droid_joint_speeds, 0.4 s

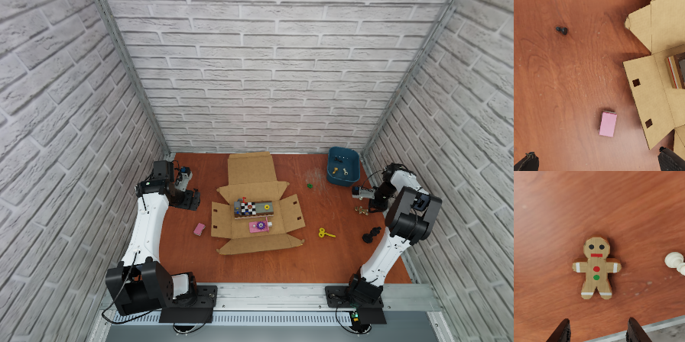R joints -26 118 91 -62 0 -92, 354 -475 55, 1 0 -100, 91 -41 1, 44. L joints 10 74 70 -62 8 18, 294 327 202, 41 -7 -91, -17 -99 0, 85. Camera -124 64 901, 63 -1 -78, 0 -100 1

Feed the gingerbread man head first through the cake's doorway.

[0.00, 0.00, 0.00, 0.00, 0.00, 0.00, 0.52, 0.00, 0.00, 0.00, 0.00, 0.00, 0.00, 0.10]
